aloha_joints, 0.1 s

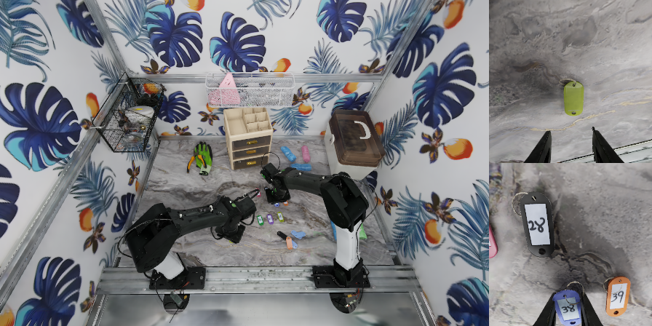R joints 36 115 75 -43 6 25, 325 -92 19, 14 -1 -99, 18 -98 4, 24. L joints -54 89 50 -52 0 -29, 145 113 49, -2 3 -100, -41 -91 -2, 41. Camera -131 62 892, 62 -1 -79, -1 -100 0
[-0.935, 1.551, 0.879, -0.908, -0.004, -0.507, 0.43, 0.623, 2.014, 1.316, -0.751, 0.108, 0.433, 0.25]

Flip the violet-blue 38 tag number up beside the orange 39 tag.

[-0.935, 1.590, 0.825, -0.801, 0.000, -0.506, 0.43, 0.621, 2.017, 1.320, -0.763, 0.104, 0.567, 0.13]
